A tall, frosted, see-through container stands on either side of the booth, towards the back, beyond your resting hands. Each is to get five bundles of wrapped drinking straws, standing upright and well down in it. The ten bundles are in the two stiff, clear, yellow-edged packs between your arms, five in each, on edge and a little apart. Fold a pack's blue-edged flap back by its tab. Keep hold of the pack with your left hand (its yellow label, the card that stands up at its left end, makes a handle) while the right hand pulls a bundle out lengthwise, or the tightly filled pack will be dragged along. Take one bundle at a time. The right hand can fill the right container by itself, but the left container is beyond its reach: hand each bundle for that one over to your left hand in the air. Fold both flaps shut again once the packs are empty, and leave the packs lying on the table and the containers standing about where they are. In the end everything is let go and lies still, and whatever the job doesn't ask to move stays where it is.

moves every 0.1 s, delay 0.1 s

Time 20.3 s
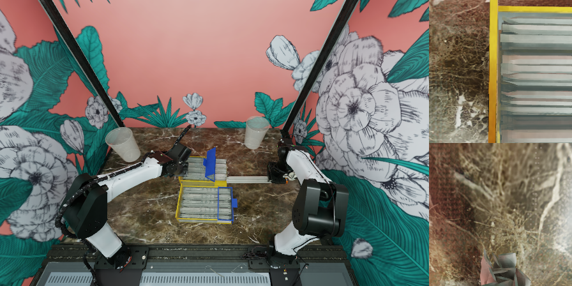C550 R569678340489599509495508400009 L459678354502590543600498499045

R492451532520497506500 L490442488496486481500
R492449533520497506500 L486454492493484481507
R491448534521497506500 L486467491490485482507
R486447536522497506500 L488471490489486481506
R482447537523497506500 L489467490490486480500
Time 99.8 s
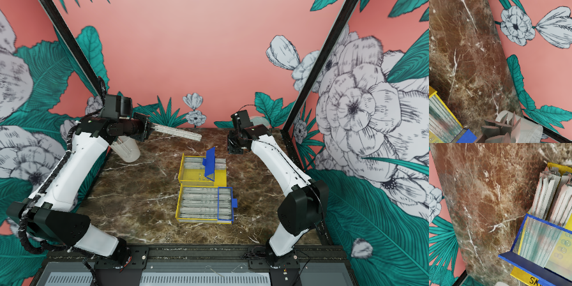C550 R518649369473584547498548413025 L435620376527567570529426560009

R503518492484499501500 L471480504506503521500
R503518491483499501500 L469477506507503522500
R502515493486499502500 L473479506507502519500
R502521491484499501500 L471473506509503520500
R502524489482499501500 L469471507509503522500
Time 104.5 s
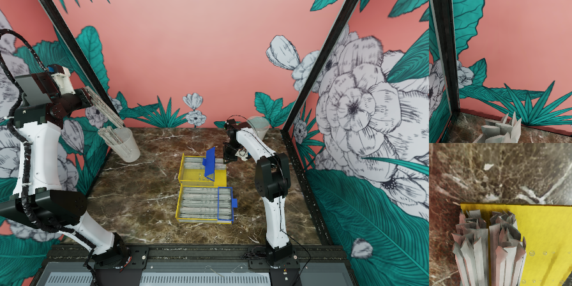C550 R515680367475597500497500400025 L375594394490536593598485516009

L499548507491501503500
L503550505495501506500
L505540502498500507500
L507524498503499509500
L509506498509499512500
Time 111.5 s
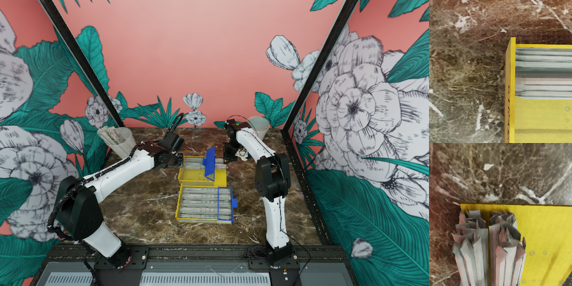C550 R515680367475597500497500400025 L455669359502589545600498498034

L506501492495501503500
L503500492496501503500
L501498491496501503500
L499496492497501503500
L499496492497501503500
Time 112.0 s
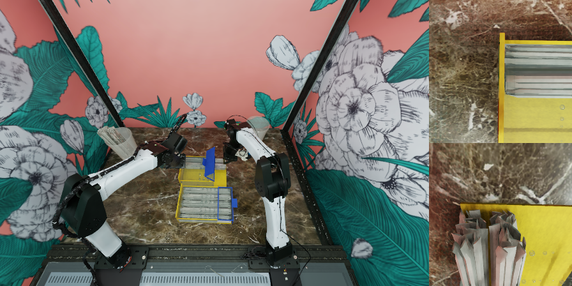C550 R515680367475597500497500400025 L457671359502590543600498498034

L499496493497501503500
L499496493497501503500
L498497494498501503500
L497500495498500503500
L497501496
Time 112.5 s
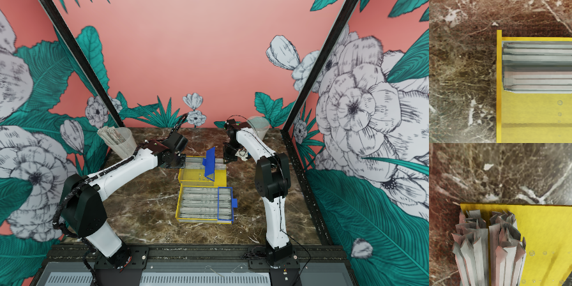C550 R515680367475597500497500400025 L457670358502591542600499497034

L497500498
L498499501
L498499502
L499499502
hold
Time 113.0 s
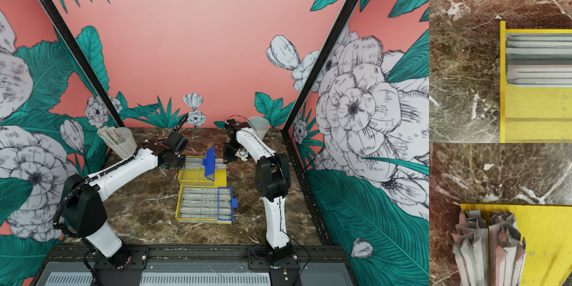C550 R515680367475597500497500400025 L457670357500591541600501497034

hold
hold
hold
R497503495
R495506490501501500500
R492512491 L500510512501501499500
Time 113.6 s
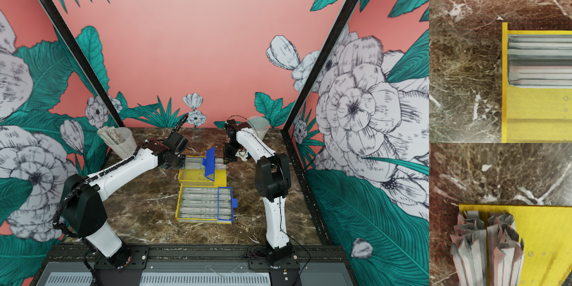C550 R516681365475597499497498400025 L457670357500591541600502497034

R490515497501501500500 L499518522
R491512505 L499518521
R493519506 L500518519
R493526504 L502512516502502498500
R493531502 L505511514502503498500
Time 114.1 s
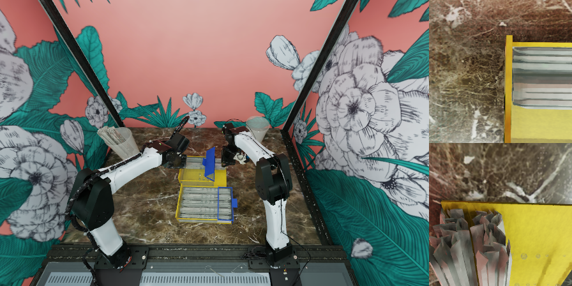C550 R513684364475597501496500400025 L457677362499591541600502498034

R492530503 L503512512501503498500
R494526504 L502510509500503499500
R495527503 L501508508
R496529501497500499500 L501506507
R497530500496500499500 L501505508
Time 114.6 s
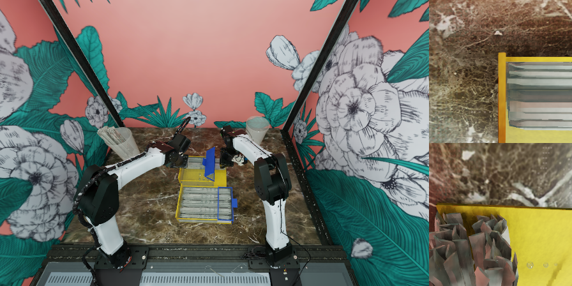C550 R511687364474596503496502400025 L457680365499591541600503497034

R497530499496500498500 L501505508500502498500
R497528499497500498500 L501504508500502498500
R497525498497500498500 L501502506500502498500
R498523498496500499500 L501501505500502498500
R499521498496500498495 L501499504500502497495
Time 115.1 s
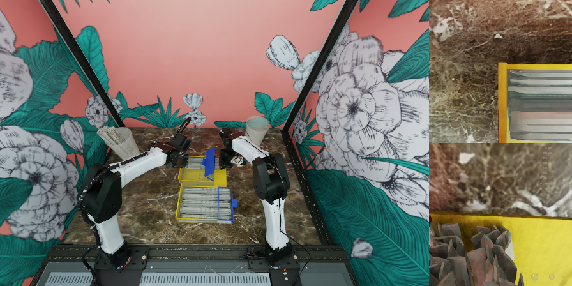C550 R510691365474596504497503400025 L457682366498591541600503497034

R499520498496500498495 L501499503500502497495
R500520498496500498495 L501499503500502498495
R499520497495500498495 L501499503500502498495
R500518496496500499495 L501500502500502498495
R500511495496500499495 L501499502500501499495
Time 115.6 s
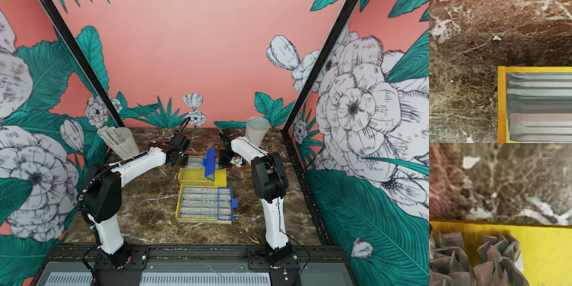C550 R510695366474597503496502400017 L457682367500591541600501496026

R500504496498500499495 L501500501500501499495
R500502496498500499495 L501500500500500500495
R500502496498500499495 L500500500500500500495
R500502497498500500495 L499501500500500500495
R500502497498500500495 L500500499500500500495
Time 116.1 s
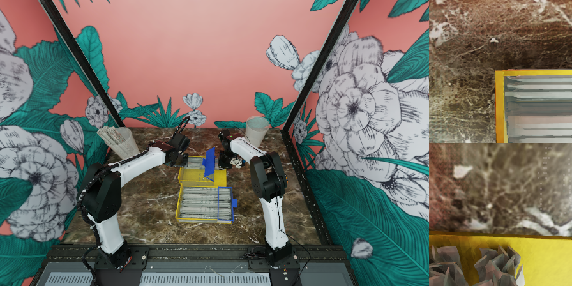C550 R510695366475597502496502400010 L458682367502591541600501495017

R501502497499500500495 L500500499500500500495
R501502497499500499495 L499501499500500500495
R501502497498500499495 L499501499500500500495
R501502497498500500495 L499501499500500500495
R501502497498500500495 L499501499500500501495
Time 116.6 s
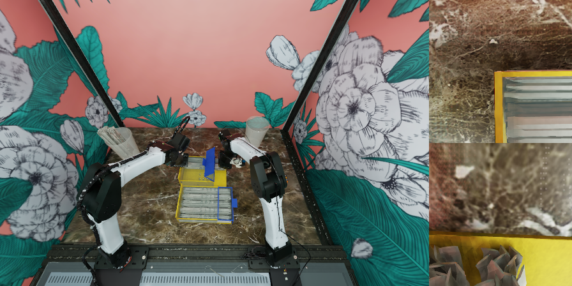C550 R510695366475597503496502400007 L458682368502591542600500495008

R501502497499500500507 L499501499500500501495
R501502497 L498501498500499501495
R501502497 L498501498
R501502497 L498501498
R502500497499500496500 L498501498500500501507
R504498497499500492500 L498500499
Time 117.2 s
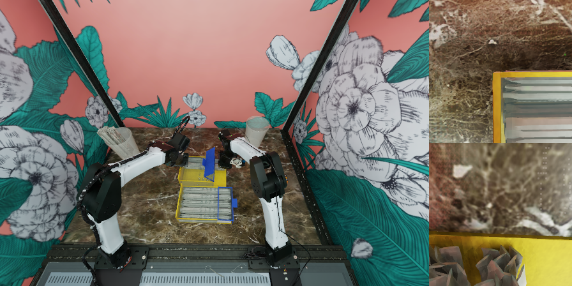C550 R510695366475597502496501400008 L458682368502591542600500495005

R504498497499500493500 L498500499
R503498497499500494500 L499500499
R503499498499500495500 L499500498
R503499499500499496500
R503499499500499496500
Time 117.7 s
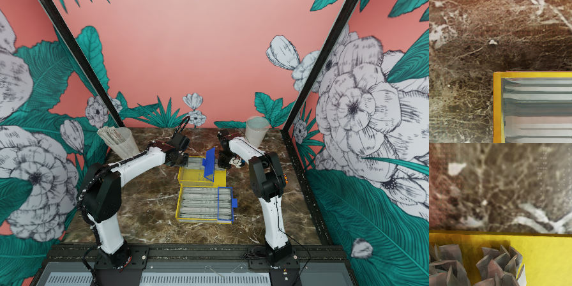C550 R510695365477597501495500400008 L458682368502591542600501495005

R503499499500499496500 L499500499
R503499499500499497500 L499500499
R503499499
R503499499
R503499499
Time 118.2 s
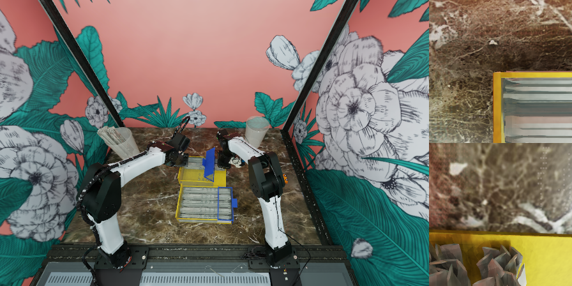C550 R510695365479598501495500400008 L458682368502591542600501495005

R503499499
R503499499
R502499499
R510496497
R517493496 L500499499
R528492494500499498500
R536490492 L501499499
R545489493 L502500497499499500500
R550489496500501497500 L501501497498498500500
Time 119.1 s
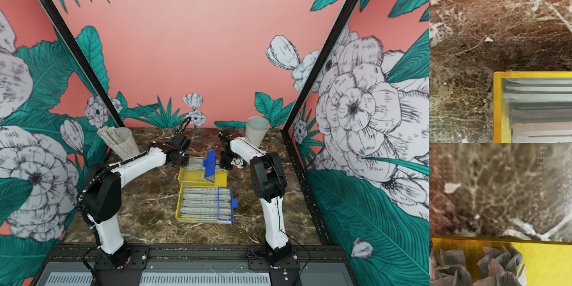C550 R513695363480598500498499400008 L459682367502591541600501493005

R554488499501502497500 L498500499499497500500
R556487502503503497500 L495500501499496501500
R558486504504504497500 L493500503499495501500
R559485506504504496500 L491501504499495501500
R559484507504504496500 L490500505499495501500
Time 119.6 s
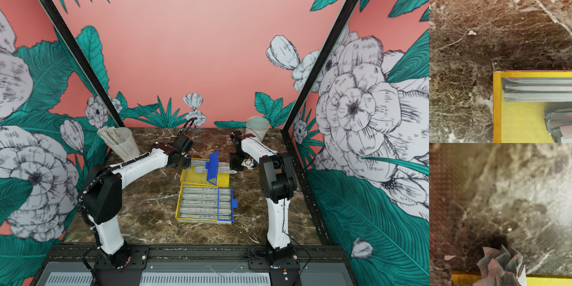C550 R529695360480598496500496400008 L463682365504591540599500490005

R559484508505503496500 L490500505500494501500
R559483508506503495500 L489500506500494502500
R560483508507503494500 L488500506500494503500
R561483509508503494500 L488500509501494502500
R561483510509502494500 L488499510501494501500
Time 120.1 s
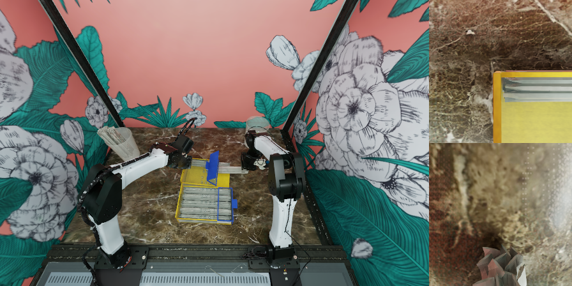C550 R543694360480598493498492400008 L463682364505591540599500490005

R559482513510501494500 L488499510501494501500
R556480516512500495500 L489499510501494501500
R539480518513500496500 L489499510501494501500
R521480522514500498500 L490499510501495501500
R509482526515500499500 L493499510501496500500
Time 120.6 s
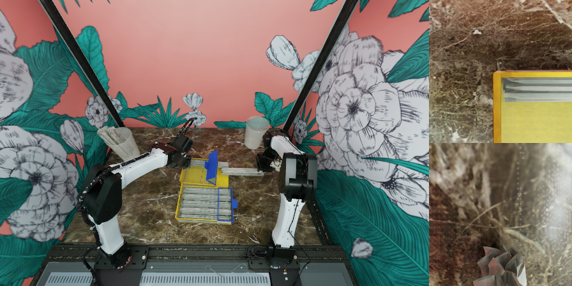C550 R563694356486598488496488401008 L461682365503591540600501492005

R504485527514500500500 L496499509501497500500
R506470529518501501500 L496499508501497500540
R508455530522502502500 L499499507501498500540
R507452531523502503500 L504499504501500499524
R506440534528503503500 L508477493501498493500
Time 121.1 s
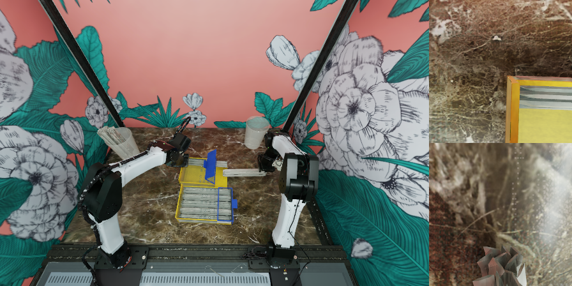C550 R564691355486598489500488401008 L458682367499591541600502497043

R504434536530503504500 L506455483500494488500
R501430539533502504500 L499444483499489482500
R500427542536501505500 L493435486500485478500
R498425542537501505500 L490440488500484477507
R498424542537501506500 L489451487497483477507
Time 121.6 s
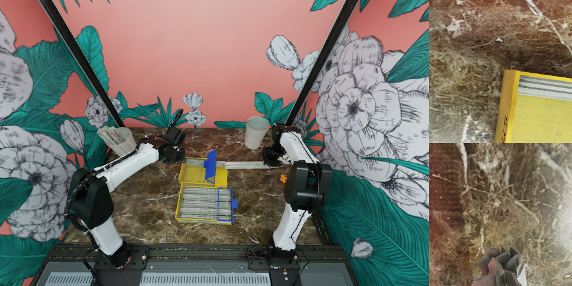C550 R566673358486599508501508400008 L455666365507590542598487513048

R498438540532501505500 L497469487496490483506
R492437540532501506500 L500469486497490483500
R486434539533500506500 L499464487498489481500
R478432539535500506500 L495455487498487478500
R481437538533501505500 L497459490500490482500
